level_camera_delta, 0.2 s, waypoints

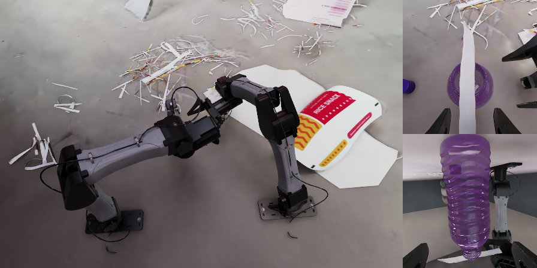R -41 768 478, -86 20 -46, 47 -4 -88, 92. L -102 686 398, -24 69 69, 95 3 30, 47. Camera 898, -2 87 49, 100 2 0

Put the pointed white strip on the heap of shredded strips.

R493493502502500505500 L496493501502500499499
